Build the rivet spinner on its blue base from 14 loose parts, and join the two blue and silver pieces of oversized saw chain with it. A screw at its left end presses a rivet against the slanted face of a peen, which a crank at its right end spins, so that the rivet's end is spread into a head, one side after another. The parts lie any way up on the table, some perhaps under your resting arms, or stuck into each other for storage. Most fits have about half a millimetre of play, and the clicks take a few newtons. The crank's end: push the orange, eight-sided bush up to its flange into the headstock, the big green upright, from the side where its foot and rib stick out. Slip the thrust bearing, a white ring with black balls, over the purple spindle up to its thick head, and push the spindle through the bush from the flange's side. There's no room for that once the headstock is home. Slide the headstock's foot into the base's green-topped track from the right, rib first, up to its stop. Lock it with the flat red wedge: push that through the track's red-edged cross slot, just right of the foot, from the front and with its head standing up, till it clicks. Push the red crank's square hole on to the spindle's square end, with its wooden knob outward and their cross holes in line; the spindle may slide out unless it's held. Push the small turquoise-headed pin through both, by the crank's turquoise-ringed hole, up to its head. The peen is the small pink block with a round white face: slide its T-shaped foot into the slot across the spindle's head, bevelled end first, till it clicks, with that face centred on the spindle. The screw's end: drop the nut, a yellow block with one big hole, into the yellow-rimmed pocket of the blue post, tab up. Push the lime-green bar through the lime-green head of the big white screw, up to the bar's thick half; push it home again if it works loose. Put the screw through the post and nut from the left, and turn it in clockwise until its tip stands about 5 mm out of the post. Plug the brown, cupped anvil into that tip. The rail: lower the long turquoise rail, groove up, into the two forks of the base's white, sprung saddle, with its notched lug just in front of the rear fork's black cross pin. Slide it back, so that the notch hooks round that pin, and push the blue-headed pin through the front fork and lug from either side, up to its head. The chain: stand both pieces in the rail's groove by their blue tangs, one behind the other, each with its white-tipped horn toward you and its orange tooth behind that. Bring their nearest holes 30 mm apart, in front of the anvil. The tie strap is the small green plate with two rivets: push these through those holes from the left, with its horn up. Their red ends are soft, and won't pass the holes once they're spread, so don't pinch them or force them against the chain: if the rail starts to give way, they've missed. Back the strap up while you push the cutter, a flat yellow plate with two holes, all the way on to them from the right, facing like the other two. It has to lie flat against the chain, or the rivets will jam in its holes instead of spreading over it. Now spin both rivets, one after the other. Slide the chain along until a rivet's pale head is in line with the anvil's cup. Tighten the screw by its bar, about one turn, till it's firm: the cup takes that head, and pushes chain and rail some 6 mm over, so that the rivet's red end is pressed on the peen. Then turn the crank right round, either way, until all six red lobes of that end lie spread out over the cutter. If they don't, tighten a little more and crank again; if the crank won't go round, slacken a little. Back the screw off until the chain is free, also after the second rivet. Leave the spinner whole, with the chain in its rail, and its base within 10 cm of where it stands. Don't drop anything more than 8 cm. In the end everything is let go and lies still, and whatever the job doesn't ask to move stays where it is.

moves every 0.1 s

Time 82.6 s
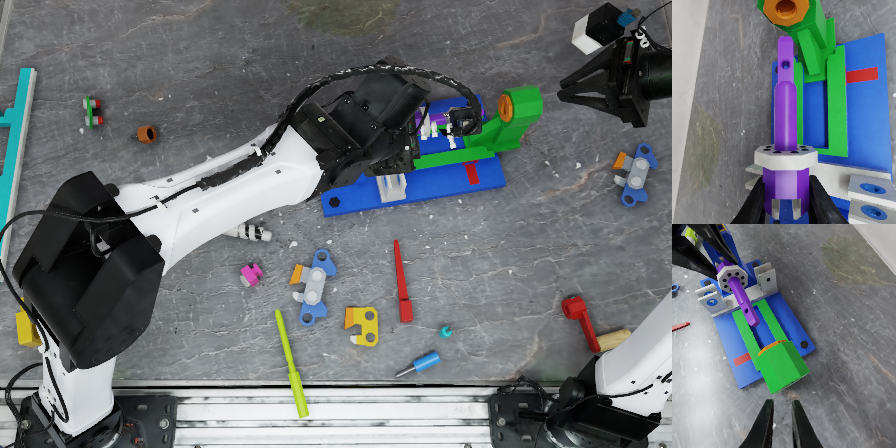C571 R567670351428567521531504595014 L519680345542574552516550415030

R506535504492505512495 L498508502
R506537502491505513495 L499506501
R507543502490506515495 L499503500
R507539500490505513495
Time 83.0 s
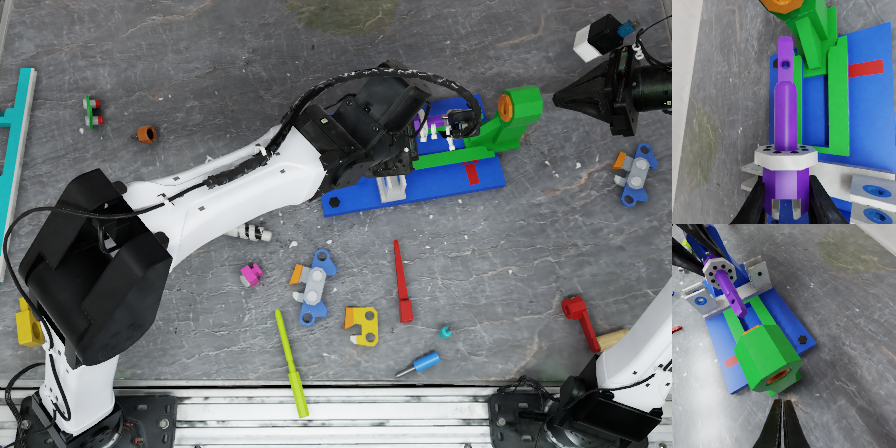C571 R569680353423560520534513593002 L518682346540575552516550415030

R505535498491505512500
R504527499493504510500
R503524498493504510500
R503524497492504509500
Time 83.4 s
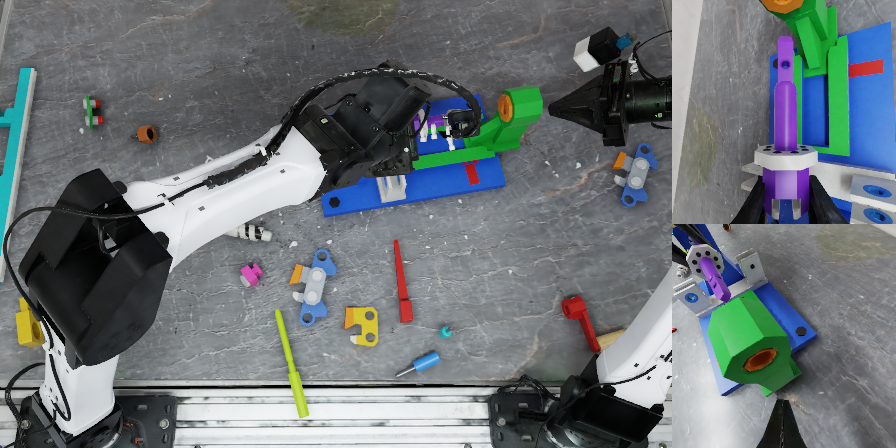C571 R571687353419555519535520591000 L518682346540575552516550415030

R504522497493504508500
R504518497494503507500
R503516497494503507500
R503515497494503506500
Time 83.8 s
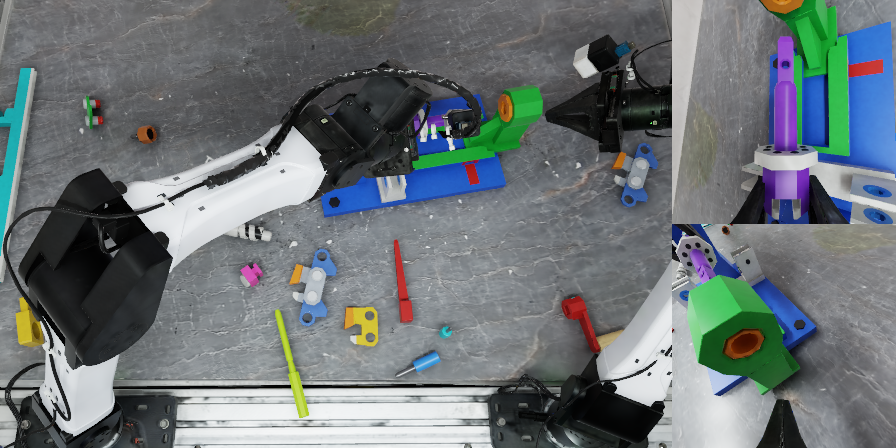C571 R571691354417552519536524590000 L518682346540575552516550415030

R503514498494503506500
R504513498494503506500
R504511498495503505500
R503509496495503505500
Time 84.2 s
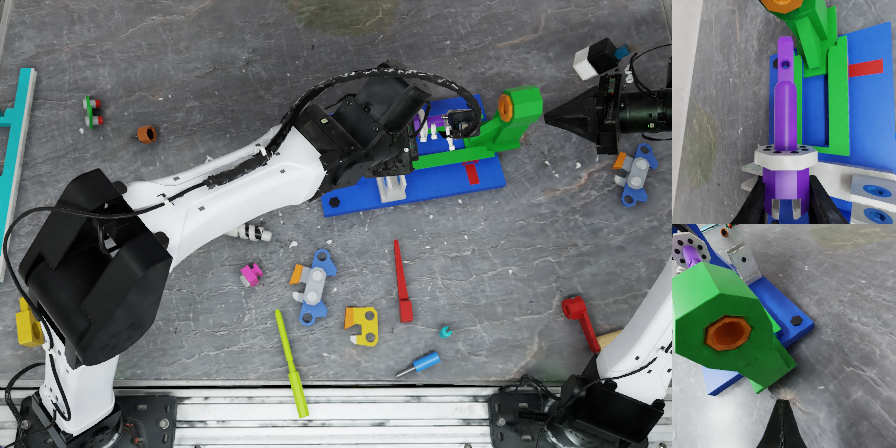C571 R572693354416551519536526590000 L518682346540575552516550415030

R502507496495502504500
R501506495495502504500
R501507495495502503500
R501507495495502503500
R501506495495502503500
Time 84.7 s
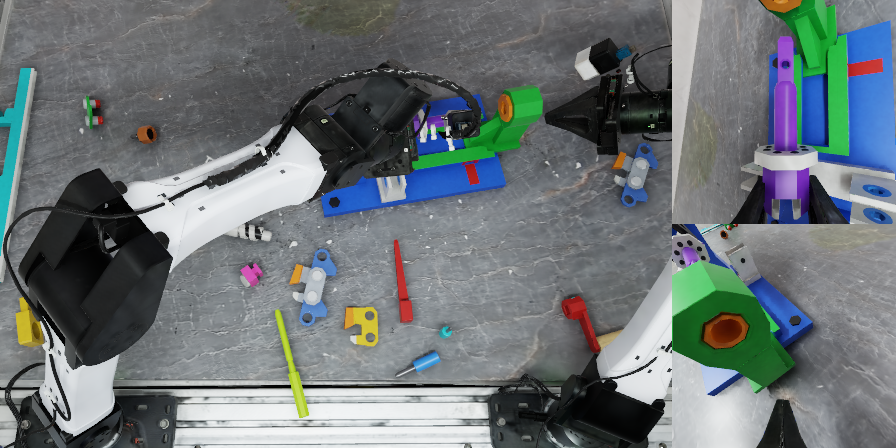C571 R572694354416550520536526589000 L518682345540575552516550415030

R500505495496502503500
R499503495496501502500
R498501496497500501500
R499500498
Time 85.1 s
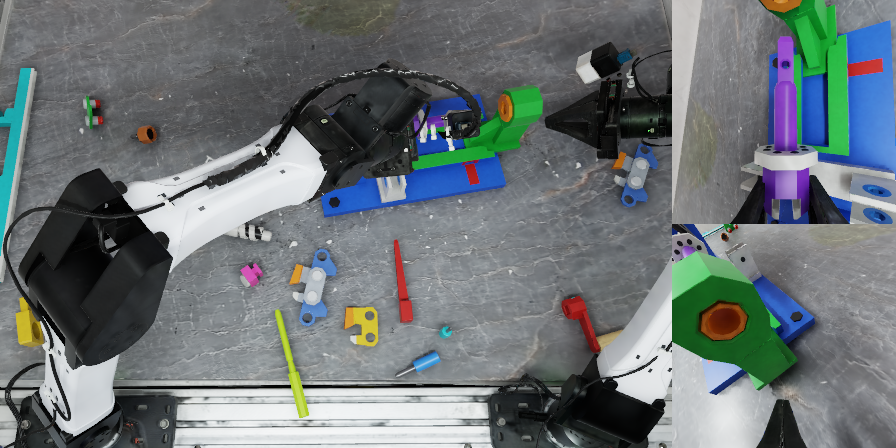C571 R572695353415549519537529588000 L518682345540575552516550415030

hold
hold
hold
hold
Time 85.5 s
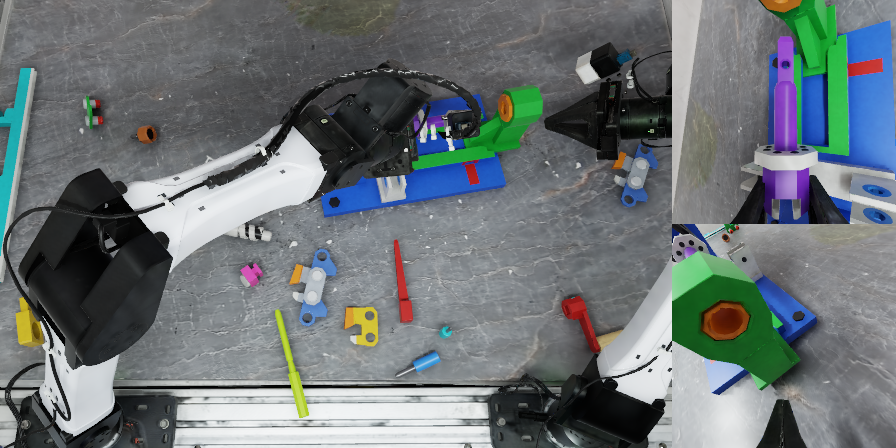C571 R572695353415548519537531588000 L518682345540575552516550415030

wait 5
R494503502
R489505503
R487507503
R484506502
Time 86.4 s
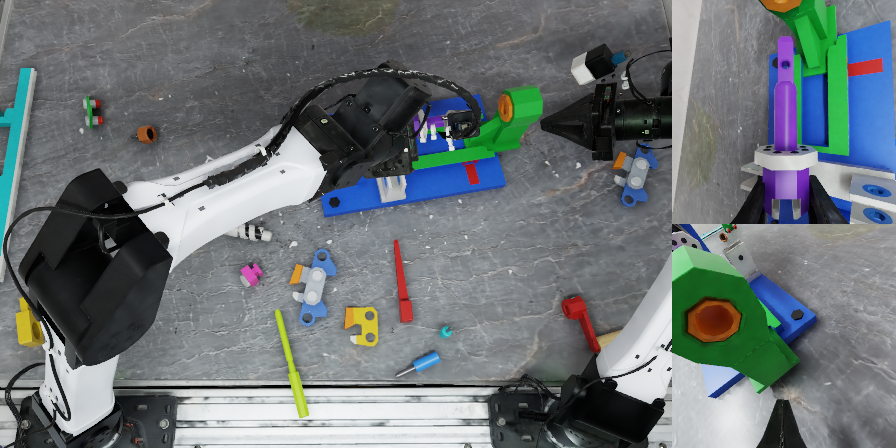C571 R570697353415549518537533587000 L518682345540575552516550415030

R485503503
R488500504503500500500
R489497504504500500500
R489495504504500500500
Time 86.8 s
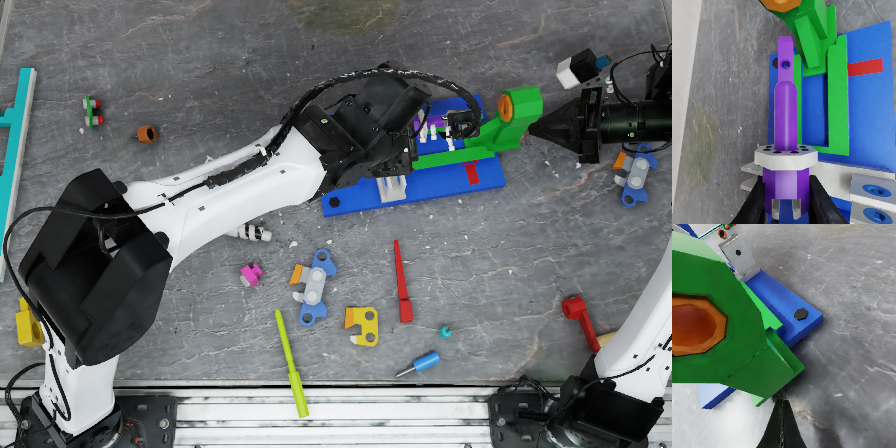C571 R567700353415549517537535586000 L518682345540575552516550415030

R488494503505500500500
R491491504505500500500
R494489504506500499500
R497486506507500499500
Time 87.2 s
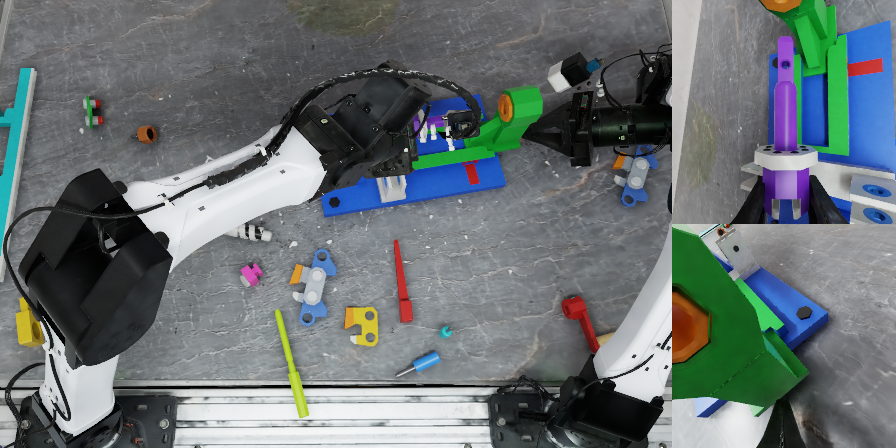C571 R565702353414549517537536586000 L518682345540575552516550415030

R497485505506499499500
R497485504506499499500
R497485504506499499500
R497486503506499500500
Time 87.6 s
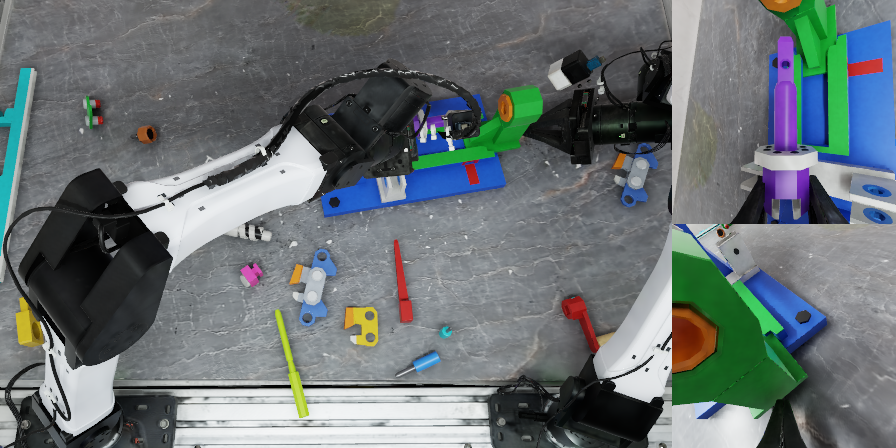C571 R565700354415549518537533587000 L518682345540575552516550415030

R498490502505499500500
R499496501
R499502499
R499503499
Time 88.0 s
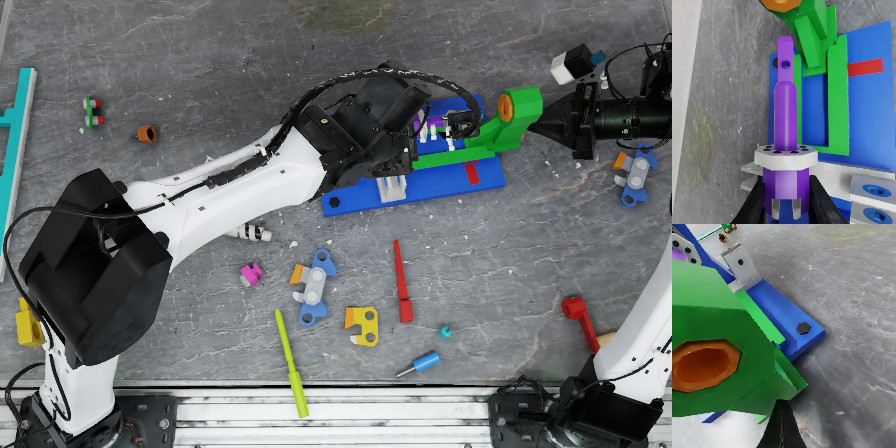C571 R565698354415549519537531588000 L518682345540575552516550415030

R499503499
hold
hold
hold
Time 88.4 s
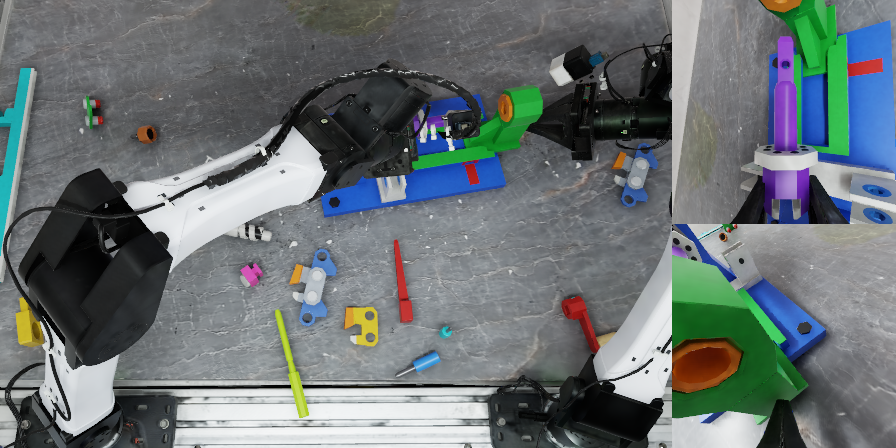C571 R565698354415549519537530588000 L518682345540575552516550415030

hold
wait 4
R495501498
R490501497
R487500497
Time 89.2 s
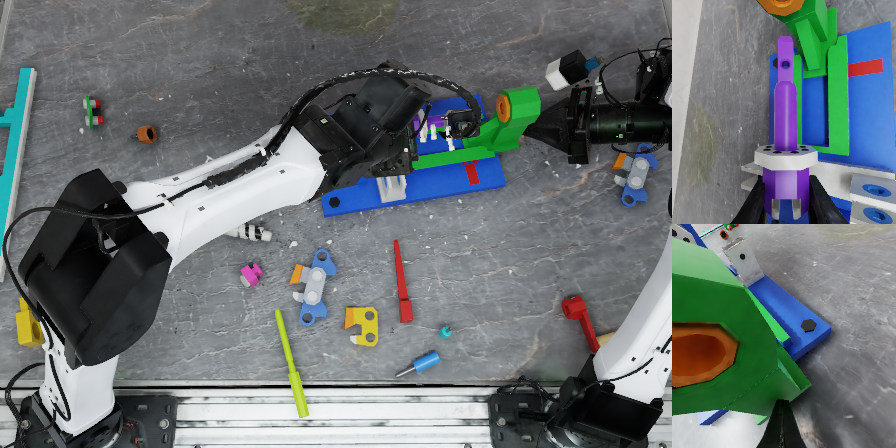C571 R563700353414548518536531588000 L518682345540575552516550415030

R487496499
R488492502
R489490502
R490491502
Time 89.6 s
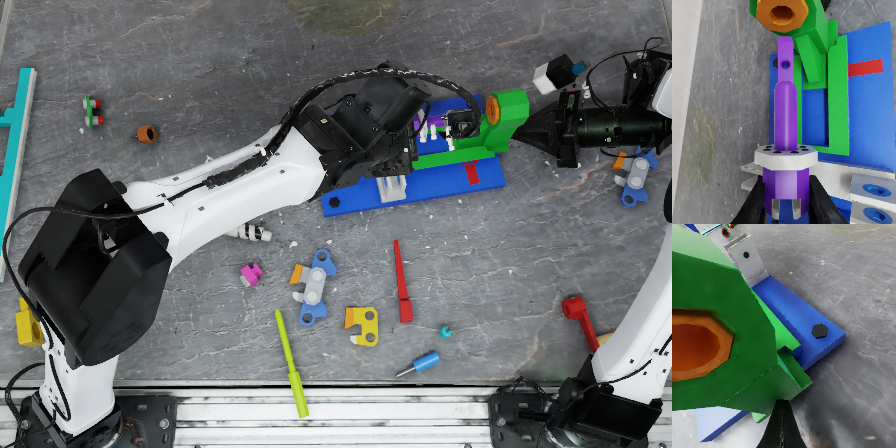C571 R559700352415549518536531588000 L518682345540575552516550415030

R490491502
R492492502
R494492502
R497492502
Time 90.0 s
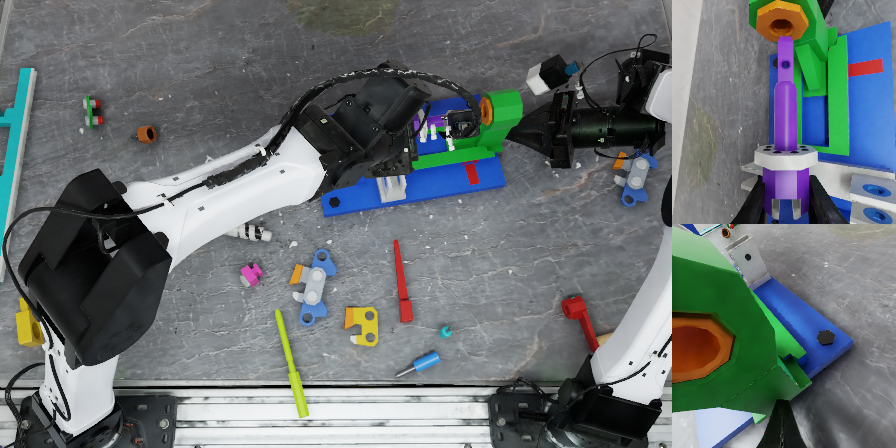C571 R557700352415549518536531588000 L518682345540575552516550415030

R498492502
R498492502
R498492502
R499492502
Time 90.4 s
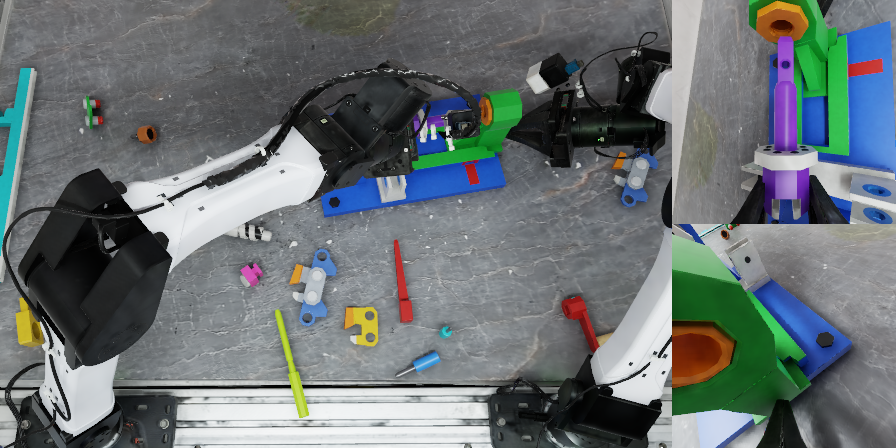C571 R557699352415549519537531588000 L518682345540575552516550415030

R499494501
R499497501
hold
hold
